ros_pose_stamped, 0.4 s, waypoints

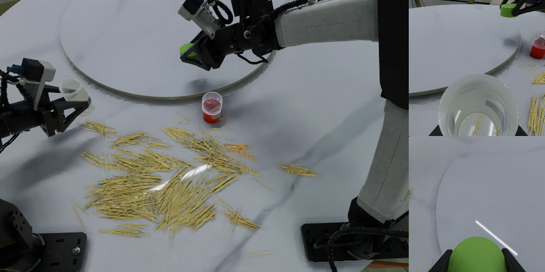R 421 5 129, 34 77 -54, 91 -41 -2, 48. L 308 258 92, 63 -72 -31, -74 -67 4, 46. Camera -86 2 561, 53 -4 -85, -4 -100 3
right_pose: {position: {x: 0.4209, y: 0.0046, z: 0.1286}, orientation: {x: -0.741, y: -0.472, z: -0.397, w: 0.267}}
right_gripper: {position: 0.0481}
left_pose: {position: {x: 0.3076, y: 0.2585, z: 0.0921}, orientation: {x: 0.744, y: -0.319, z: 0.530, w: 0.254}}
left_gripper: {position: 0.0460}

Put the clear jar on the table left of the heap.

right_pose: {position: {x: 0.4724, y: 0.0172, z: 0.0801}, orientation: {x: -0.789, y: -0.371, z: -0.441, w: 0.215}}
right_gripper: {position: 0.0370}
left_pose: {position: {x: 0.3152, y: 0.3314, z: 0.0748}, orientation: {x: 0.782, y: -0.218, z: 0.560, w: 0.162}}
left_gripper: {position: 0.0356}
